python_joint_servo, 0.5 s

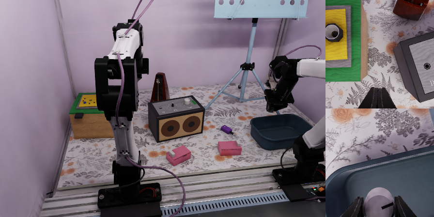R joints 3 68 50 -50 4 10, 267 -306 133, 38 -6 -92, -16 -99 0, 23. L joints -10 80 88 -68 -2 -3, 329 252 274, 50 -5 -86, -11 -99 0, 0. Camera -568 289 688, 84 -13 -52, -15 -99 1
right.servo_j([0.047, 1.184, 0.879, -0.873, 0.066, 0.179])
right.gripper.move(0.023)
left.servo_j([-0.182, 1.400, 1.544, -1.180, -0.043, -0.060])
left.gripper.move(0.000)

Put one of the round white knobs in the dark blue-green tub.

right.servo_j([-0.206, 1.164, 0.778, -0.795, 0.016, 0.045])
right.gripper.move(0.019)
